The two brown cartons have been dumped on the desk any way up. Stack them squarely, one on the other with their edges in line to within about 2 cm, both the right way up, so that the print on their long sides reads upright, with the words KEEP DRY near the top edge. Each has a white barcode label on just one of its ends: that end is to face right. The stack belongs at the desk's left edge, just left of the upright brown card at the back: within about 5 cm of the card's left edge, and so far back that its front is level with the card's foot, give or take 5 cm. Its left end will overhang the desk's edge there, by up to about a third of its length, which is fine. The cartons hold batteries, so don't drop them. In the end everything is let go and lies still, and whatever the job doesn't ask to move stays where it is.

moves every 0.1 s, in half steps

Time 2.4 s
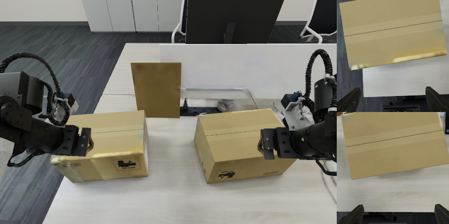C545 R567597317503589546600499497094 L432599322503590544600499494094

R510508517507506509460 L524508511497508496460
R521516531513510518460 L547516522497516492460
R549526564525518533460 L591534542496530486460
R569526593538522543460 L623546558497538480460
R585524615547520546460 L643552569501540476460
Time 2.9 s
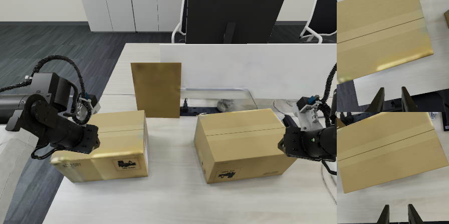C545 R577603323497585552598513484016 L445604327514591539597495477017

R586520627551516545476 L648552574504538473475
R587512629552508541494 L648548578508534471492
R586508627552502539500 L648546580512532468500
R586510623550498538500 L651546582514528468500
R583514622547494536500 L653548582513526466500
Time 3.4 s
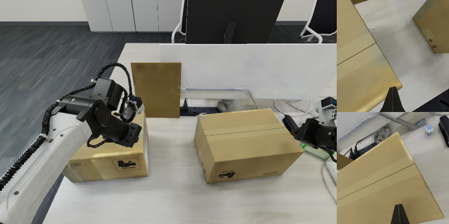C545 R597614344484570570589541479000 L473617340535588533587483454000

R582514622547488534500 L655546584515526464500
R580508622547486532500 L653546584515524462500
R569516620541482533500 L653548584517524459500
R556528613533480534500 L655546582516524457500
R530542599523478535500 L646544575514524458500
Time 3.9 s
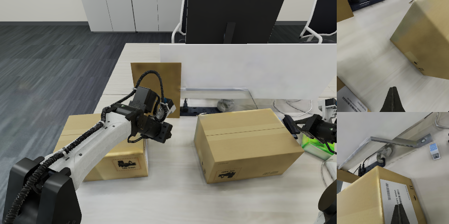C545 R614627365467553579579561492000 L499632354555578531575470441000

R507554582513480535500 L639538570514524458500
R486550558506482531500 L620520562514522458500
R474542544502484528500 L607500560515520460500
R464526531499486522500 L585480549515518464500
R461516524499486518500 L568472539514516470500
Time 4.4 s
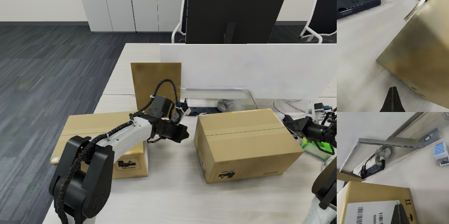C545 R616639375456547577571570497000 L516643364570567526563460433000

R467506513498490516500 L549472521511512476500
R475504508498492516500 L536472513508510483500
R480502503498494514500 L529476508506508487500
R480502503498494514500 L525480505505506489500
R480502503498494514500 L525482505505506489500
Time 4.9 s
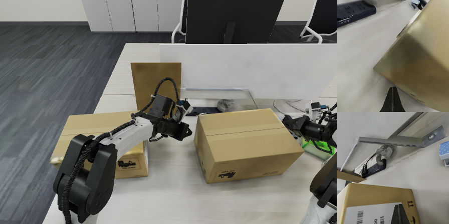C545 R614639376455547576570571498000 L518642365574562526559459431000

R480502503498494514500 L523484505503506492500
R480502503498494514500 L523484503503506492500
R480504503498494514500 L523484503503506492500
R480504503500494514500 L523486503503506492500
R480504503500494514500 L523486503503506492500
R480504503500494512500 L523486503503506492500
R482504502498494512500 L521486503503506492500
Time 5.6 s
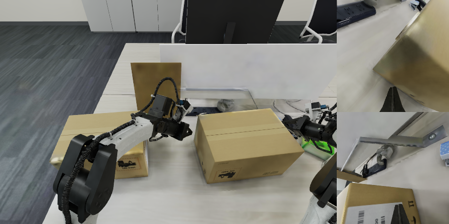C545 R614639376455547576570571498000 L519641366574562526559459430000

R482504502498494512500 L521486503503506492500
R482504502498494512500 L519486503503504494500
R482506502498494512500 L517488504501504494500
R482506502500494512500 L517488504501502494500
R482506502500494512500 L515488504501502494500
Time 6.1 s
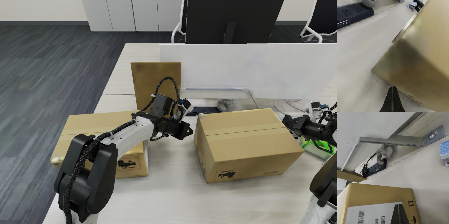C545 R614639376454547576570572497000 L520641366575561526558458430000

R482504502500494512500 L515490504501502496500
R480504503500494512500 L513490504501504496500
R482504502500494512500 L512490502503504495500
R482504502500494512500 L512492502
R482504502500494512500 L512494502
R482504502500494512500 L512494502
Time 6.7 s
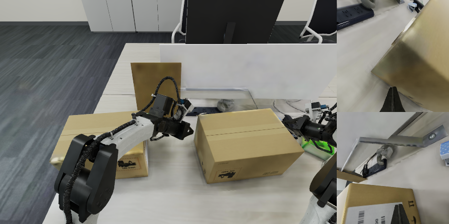C545 R614639376454547576569572498000 L520640366575561526558458430000

R482504502500494512500 L512494500
R484504502499496510500 L512492502
R486502502499498508500 L512494500
R490498501 L512494500
R492498501 L512494500
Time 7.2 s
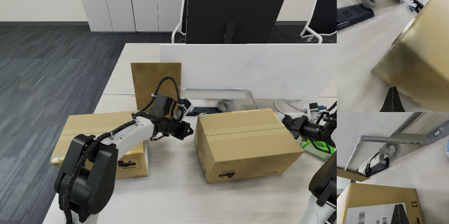C545 R613640376451545575567575499000 L520640366575561526558458430000

R494500501 L512494500
R496500499 L512494500
R496500501 L510494501
R496500501 L506496503
R496500501 L505494503
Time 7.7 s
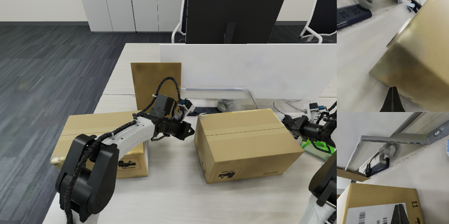C545 R613639376451545575566575499000 L521640365576560525556458429000

R496500501 L503494504
R496500501 L503494504
R496500501 L503494504
L503494504
L503494504
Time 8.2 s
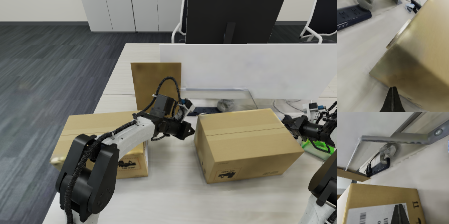C545 R612639376451545575566575499000 L521640366576559525556458429000

L503496504
L500498502
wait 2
R487500496493496509500 L515498504500502500500
R477500495488494516500 L529498504500504500500
R459496494482490529500 L543494502502508498500
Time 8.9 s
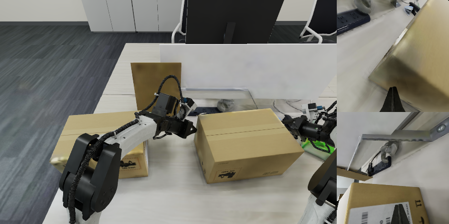C545 R611639376448544573563578498000 L524639367577558525555459427000

R442496492479486535500 L550492493499512496500
R426496490480484545500 L552484485503514492500
R418492489481482549500 L569472474508520487500
R416488489481482551500 L585460458511526480500
R400480490482478559500 L602446448515534476500
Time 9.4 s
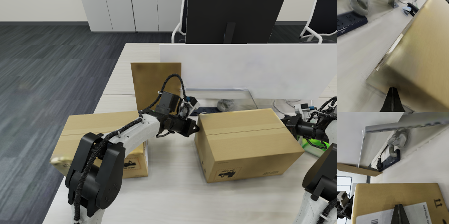C545 R605639377437539567550587496000 L526639368578558524554458427000

R398480494485478555500 L590448461517528475500
R398480496487478552500 L578450477517524477500
R393480499488476548500 L564450493517518479500
R385480502490476546500 L552452509518514481500
R376478505492474544500 L538454529520510483500
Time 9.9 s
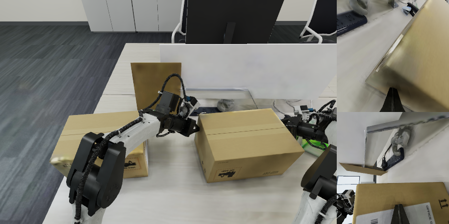C545 R604639377433534566543590496000 L526639369578558523553457427000

R366480507492472542500 L523454547520504483500
R356480510492470542500 L516456554520502485500
R346480511491466540500 L510460559520500485500
R338480512489466540500 L508462559518500487500
R334482511487464538500 L509464553516500488500
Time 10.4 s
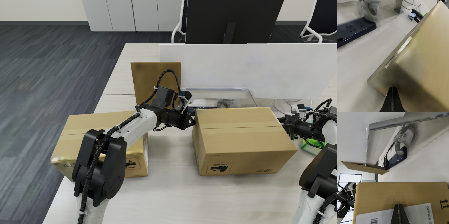C545 R601639378431533565541591498000 L523639378579556526555456429000

R336482509483466539500 L514464544512502488500
R338482508481466541500 L521466533511506488500
R345482505476468542500 L527468522509508489500
R349482503472470542500 L532470512508512487500
R354468484468472547500 L540458480504518483500
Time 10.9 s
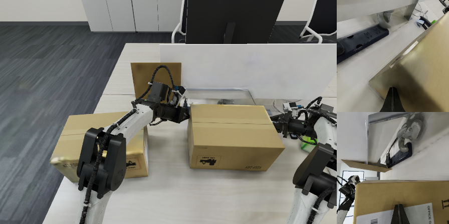C545 R596639381427532561538592498000 L518639386578555530558456432000

R358456465464476549500 L546450453501526480500
R372440453465480551500 L576430405496542472500
R388424447469484551500 L604410360491558465500
R390400436470486549500 L598386351495558462500
R391378430474488546500 L592362346498558460500
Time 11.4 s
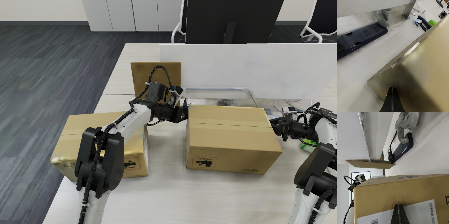C545 R594639375424530558528595487000 L516639384579555527556452432000

R392356420482490543500 L584338337502558457500
R395332416493494537500 L578314332508558454500
R398332405496496533500 L568318321508556456500
R403344400498498529500 L561330316506554459500
R405366398496500527500 L553356315505550463500
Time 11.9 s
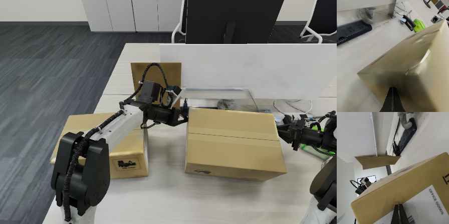C545 R592627359427530561521595478000 L514626369584550521548448430000

R410388393494502527500 L549380317504548467500
R416408388492506527500 L543400318504544471500
R421424384488508528500 L541416319503542475500
R423440381484512530500 L538432319503540477500
R425454379478514533500 L532446322501538480500
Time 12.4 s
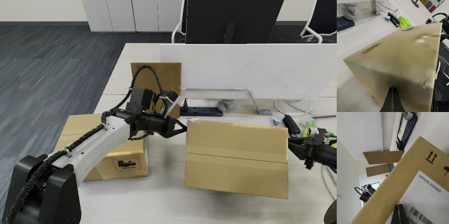C545 R588618338434528570514596474000 L511617349587546517542447426000

R427468379477518536500 L530458326501538480500
R429480379473520538500 L527470331501538482500
R429494381471524540500 L526482335501538482500
R431506382470526543500 L522492341503536481500
R431516393470524545500 L522500356502534484500
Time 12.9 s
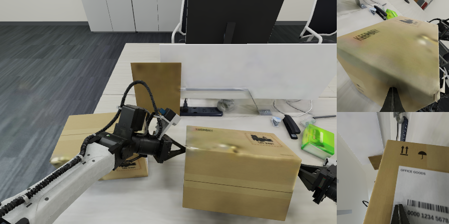C545 R586619316449526582498595469000 L508616327590543512535448423000

R430522405470522545500 L522506370502532486500
R430524421471518540500 L523508390502530488500
R430526429473514536500 L523510402502528488500
R430522443474508532500 L525508418502526488500
R431520453476504532500 L524508428503524490500
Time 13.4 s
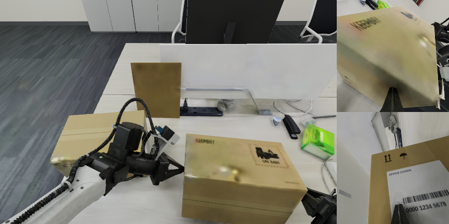C545 R585624304463525590482593467000 L507620314591542507530446421000

R447518469480498519500 L514522454498512498500
R465518479483496506500 L502536473495502509500
R486514486486496498500 L486542488494492513500
R504514487490500489500 L471548496492484517500
R534512483490506489500 L441548500492474517500
